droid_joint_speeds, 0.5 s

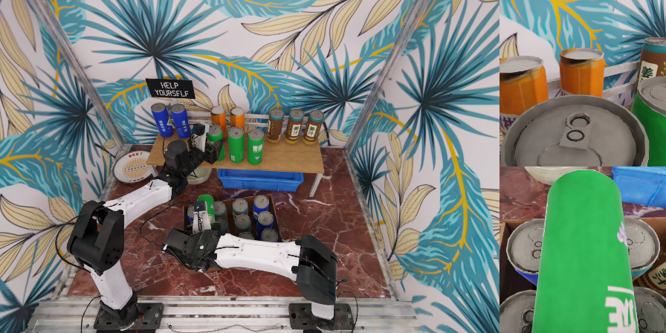R joints 75 106 87 -47 46 56, 228 69 173, 75 8 -65, 14 -99 3, 56. L joints -23 105 75 31 9 0, 515 52 296, 84 -54 -1, -54 -84 0, 56. Camera -98 -59 896, 63 -2 -78, 0 -100 2

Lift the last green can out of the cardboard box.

[0.00, -0.01, -0.01, 0.01, -0.02, -0.01, 0.54, 0.00, 0.00, -0.01, 0.01, 0.00, 0.00, 0.53]
